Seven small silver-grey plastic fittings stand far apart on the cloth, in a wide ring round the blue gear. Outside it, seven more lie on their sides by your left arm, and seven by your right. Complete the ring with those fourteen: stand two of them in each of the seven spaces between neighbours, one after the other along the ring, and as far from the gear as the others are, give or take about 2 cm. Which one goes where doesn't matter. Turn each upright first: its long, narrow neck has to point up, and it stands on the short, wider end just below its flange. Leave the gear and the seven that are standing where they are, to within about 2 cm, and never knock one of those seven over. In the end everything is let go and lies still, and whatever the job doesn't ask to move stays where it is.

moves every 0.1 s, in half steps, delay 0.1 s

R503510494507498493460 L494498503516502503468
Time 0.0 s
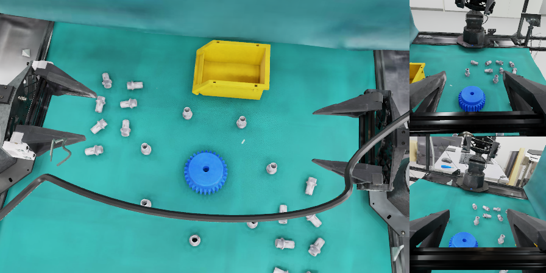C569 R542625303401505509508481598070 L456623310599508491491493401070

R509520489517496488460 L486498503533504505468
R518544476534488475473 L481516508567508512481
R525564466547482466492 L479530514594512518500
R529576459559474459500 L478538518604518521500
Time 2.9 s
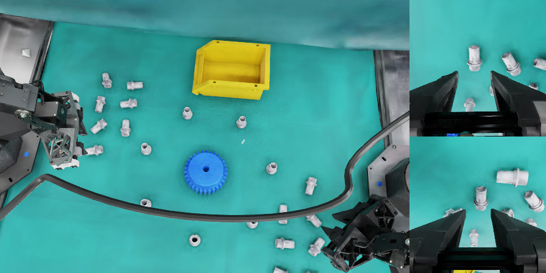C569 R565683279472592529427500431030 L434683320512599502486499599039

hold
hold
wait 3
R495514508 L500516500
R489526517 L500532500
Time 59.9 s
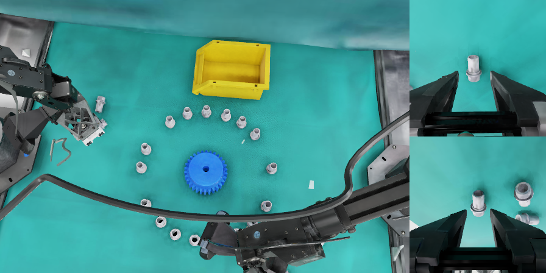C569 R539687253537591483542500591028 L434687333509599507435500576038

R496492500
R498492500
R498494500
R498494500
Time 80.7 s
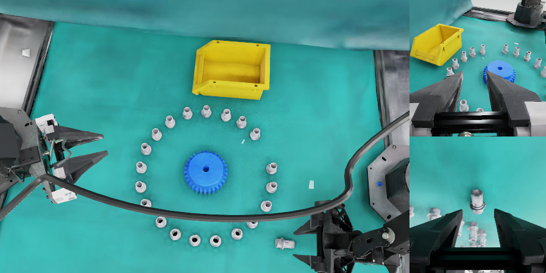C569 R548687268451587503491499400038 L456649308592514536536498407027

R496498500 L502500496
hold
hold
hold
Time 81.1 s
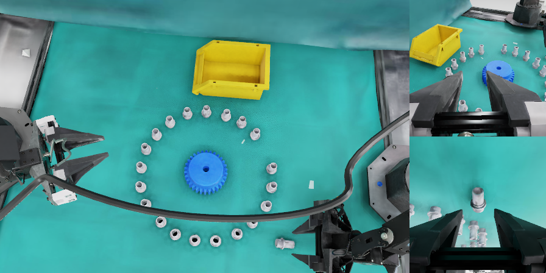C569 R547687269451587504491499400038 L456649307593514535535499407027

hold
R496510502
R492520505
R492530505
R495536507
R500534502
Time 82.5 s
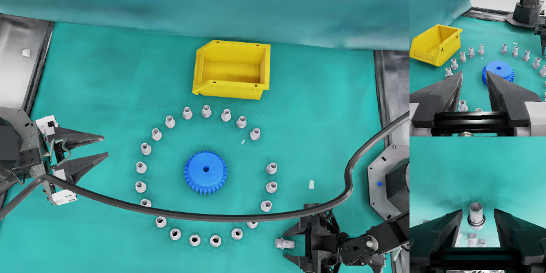C569 R544694268450587504491499400038 L456649307593514535535499407027

R508506505
R504502502
hold
hold
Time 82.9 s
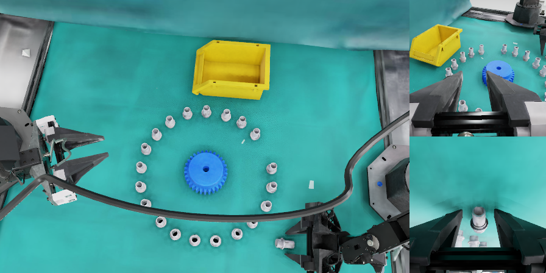C569 R545695269451587504491500400038 L456649307593514535535499407027

hold
R500500500500500500469
R500500500500500500469
R500500500500500500482
R500500500500500500494
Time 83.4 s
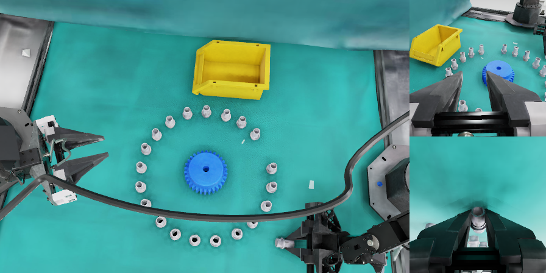C569 R545695269451587504491500400014 L456649307593514535535499407027

R500500500500500500494
R500500500500500500494
R500482500
R500464500
R496434518479520510490
R491412533458540520490
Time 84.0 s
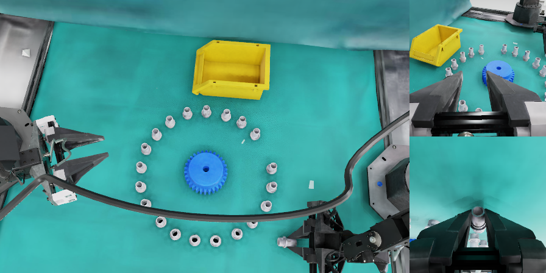C569 R546692270452587504491499400013 L456649307593514535535499407027

R487424557438558524490
R488446569428568524490
R487466575422574521490
R488474573423570519490
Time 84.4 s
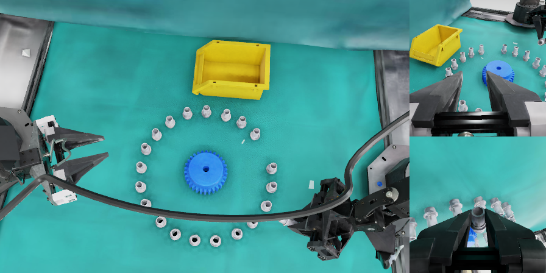C569 R545681279440579492460461417013 L456649307593514535535499407027

R488478571421570515490
R488480571419570511490
R488482569420564505490
R488484567420560503490
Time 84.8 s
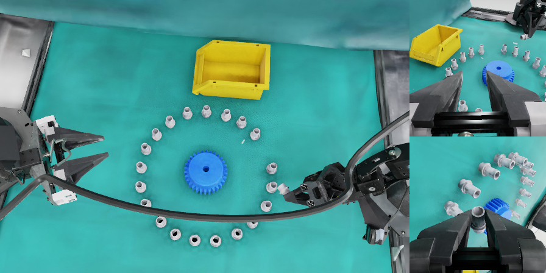C569 R543678292428568486437428471013 L456649307593514535535499407027

R490490567416556499490
R490492567409554496490
R486490569405550494490
R482486570405546492490
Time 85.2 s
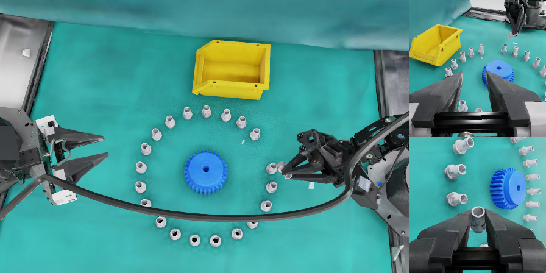C569 R543677303424561478436432535013 L456649307593514535535499407027

R482492570401538491490
R482498568399530489490
R479520560409522492490
R476540550421514493490
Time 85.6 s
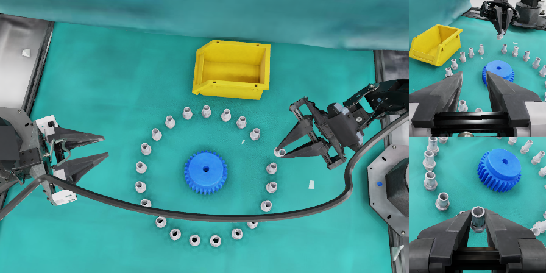C569 R540677314421549463446475580013 L456649307593514535535499407027

R477552530451506496490
R479556514478502500490
R484542505492502503490
R486524503
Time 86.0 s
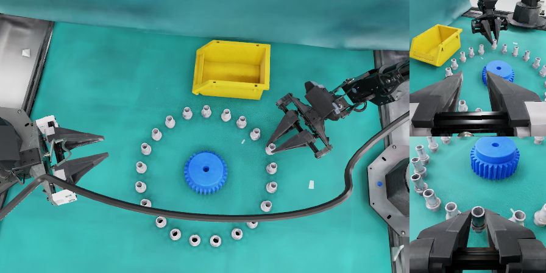C569 R537687318421540453449501586013 L456649307593514535535499407027

R490508503
R492498503
R492494503
R494494503
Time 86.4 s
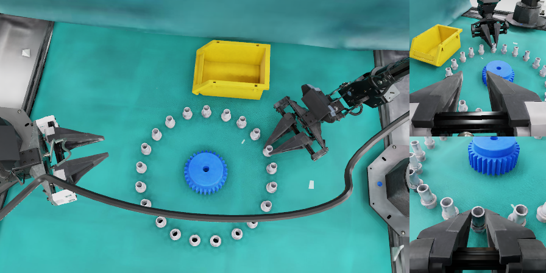C569 R537690318421539454450502587013 L456649307593514535535499407027

R494494503
R494494505
R494496503
R496496502
R498496500
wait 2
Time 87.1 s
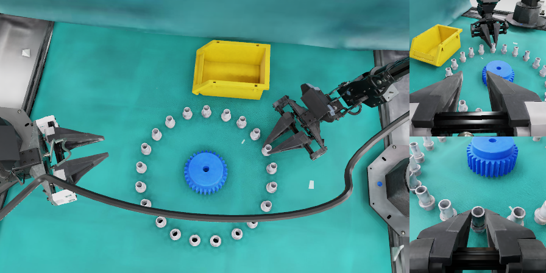C569 R536689319420539454450501587013 L456649307593514535535499407027

R500500500502500500516
R500500500502500500516
R500500500500500500512
hold
hold
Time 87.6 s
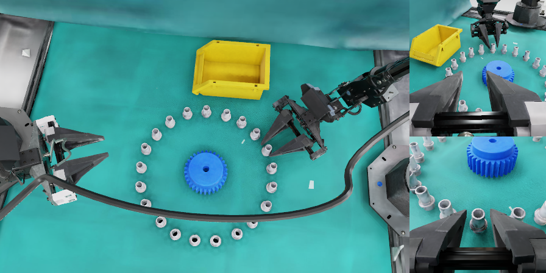C569 R536689319420539454450501587028 L456649307593514535535499407027

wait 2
R504484502
R506468503
R512432501509500507500
R520404496517502513500
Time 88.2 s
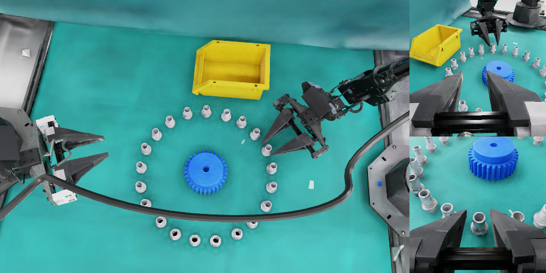C569 R536686318421539453449500586028 L456649307593514535535499407027

R523388484526502522500
R520388474534502525500
R517392468539500531500
R515398467541500533500
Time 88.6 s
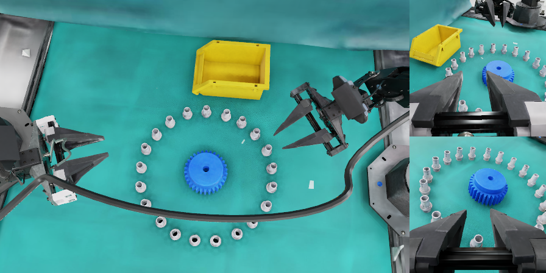C569 R539666316415535460451477584028 L456649307593514535535499407027

R512426473533500527500
R508448479522500520500
R503478492509502509500
R500494498
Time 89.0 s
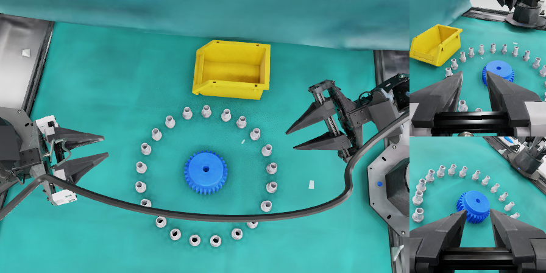C569 R541653311411529465455453576028 L456649307593514535535499407027

hold
R500504502
hold
hold
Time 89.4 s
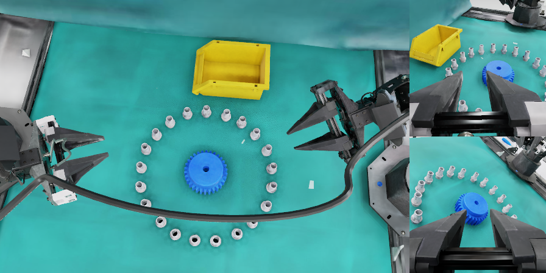C569 R541653311410528466456452576028 L456649307593514535535499407027

hold
hold
hold
hold
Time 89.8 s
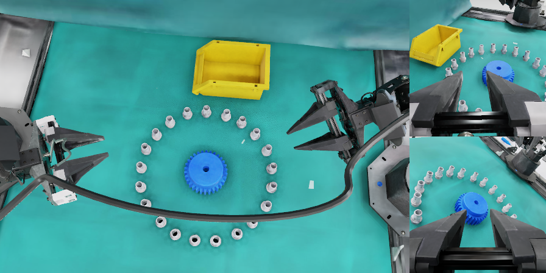C569 R541653311410528466456452576028 L456649307593514535535499407027

hold
hold
hold
hold
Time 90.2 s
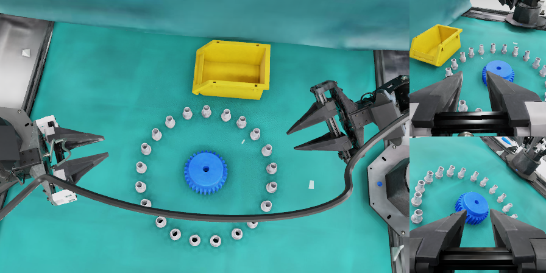C569 R541653311410528466456453577028 L456649307593514535535499407027

hold
hold
hold
hold
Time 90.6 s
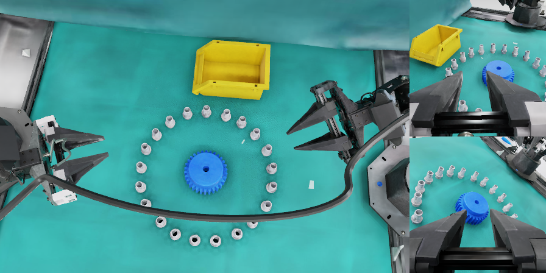C569 R541653311410528466456453577028 L456649307593514535535499407027

hold
hold
hold
hold
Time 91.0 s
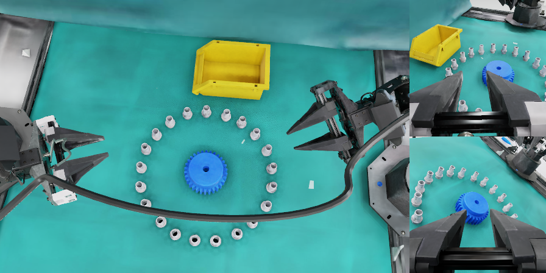C569 R541653311410528466456453577028 L456649307593514535535499407027

done
